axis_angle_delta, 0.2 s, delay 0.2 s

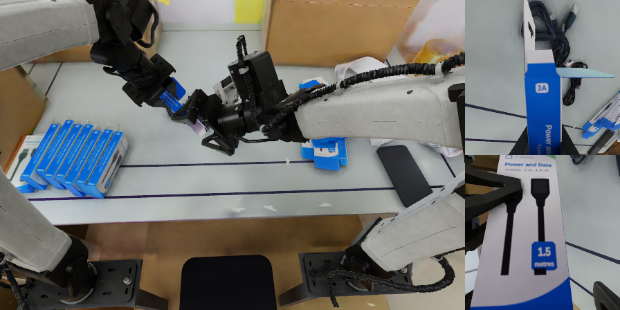R 270 55 130, 24 81 -54, -2 -55 -84, 94. L 353 108 133, 20 -34 -92, 58 -71 39, 22. Camera -75 -8 554, 55 -4 -83, -4 -100 2

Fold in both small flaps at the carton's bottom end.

right position: -0.3 -0.4 1.8; rotation: 0.10 -0.54 -0.83 26.2; gripper: 9.4
left gripper: 1.9
